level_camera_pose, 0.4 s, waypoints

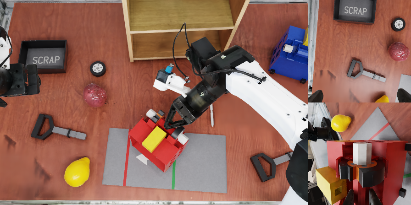R 43 696 223, -63 69 -37, 46 71 54, 20. L -322 612 293, -5 93 36, 99 0 13, 94. Camera 855, 0 93 37, 100 0 0
R511674306437569463546571554020 L420653323495593536599500513094

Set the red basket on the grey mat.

R511678306437568463546571554000
